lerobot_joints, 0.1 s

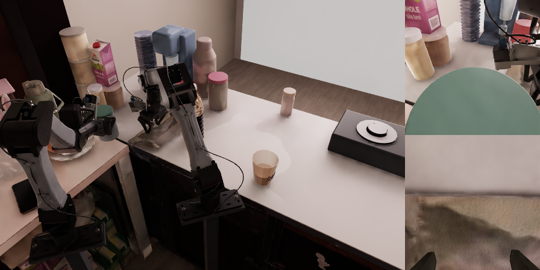R joints 12 130 104 -58 -7 -33, 444 -105 36, 7 14 -99, 71 -70 -5, 70. L joints -13 94 34 42 17 5, 415 73 140, 82 -50 -29, -52 -86 1, 80. Camera -616 -38 837, 75 -20 -63, -28 -96 -2
{"right_j1.pos": 12.2, "right_j2.pos": 129.8, "right_j3.pos": 103.6, "right_j4.pos": -58.3, "right_j5.pos": -6.8, "right_j6.pos": -33.1, "right_grip.pos": 76, "left_j1.pos": -13.0, "left_j2.pos": 94.3, "left_j3.pos": 34.2, "left_j4.pos": 42.4, "left_j5.pos": 17.4, "left_j6.pos": 4.8, "left_grip.pos": 87}

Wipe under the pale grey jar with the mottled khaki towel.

{"right_j1.pos": 11.2, "right_j2.pos": 124.2, "right_j3.pos": 109.9, "right_j4.pos": -65.6, "right_j5.pos": -7.8, "right_j6.pos": -33.9, "right_grip.pos": 99, "left_j1.pos": -15.8, "left_j2.pos": 104.6, "left_j3.pos": 45.4, "left_j4.pos": 42.6, "left_j5.pos": 13.8, "left_j6.pos": 3.6, "left_grip.pos": 79}
